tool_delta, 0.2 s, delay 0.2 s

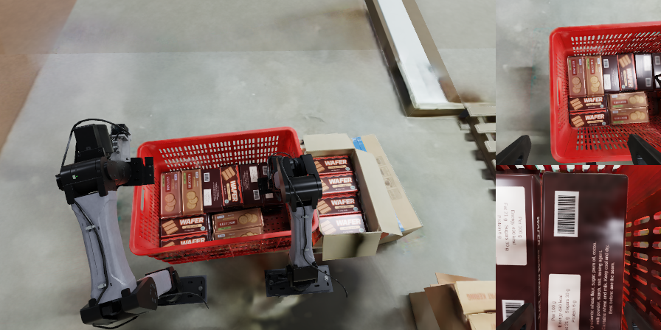R 89 1099 487, -6 93 37, 99 2 13, 83. L -311 662 338, -5 87 49, 100 2 8, 92. Camera 1294, -1 88 47, 100 1 0

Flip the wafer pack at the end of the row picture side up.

R507502504499501502499
